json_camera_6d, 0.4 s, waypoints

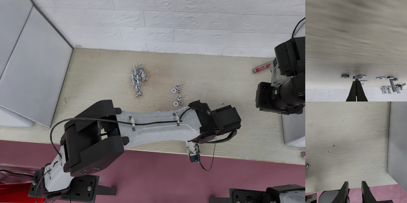R 316 6 592, 9 18 98, 98 16 -12, 23. L 112 65 710, -4 -6 100, -99 14 -3, 3. Camera 703, -4 -41 -91
{"right": {"position": [0.316, 0.006, 0.592], "rotation": [0.183, -0.970, 0.160, 0.979, 0.164, -0.123], "gripper": 0.023}, "left": {"position": [0.112, 0.065, 0.710], "rotation": [0.141, 0.988, 0.064, -0.989, 0.143, -0.030], "gripper": 0.003}}

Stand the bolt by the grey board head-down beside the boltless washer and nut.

{"right": {"position": [0.316, 0.006, 0.592], "rotation": [0.183, -0.970, 0.161, 0.979, 0.164, -0.123], "gripper": 0.022}, "left": {"position": [0.112, 0.066, 0.719], "rotation": [0.132, 0.989, 0.063, -0.990, 0.135, -0.036], "gripper": 0.000}}
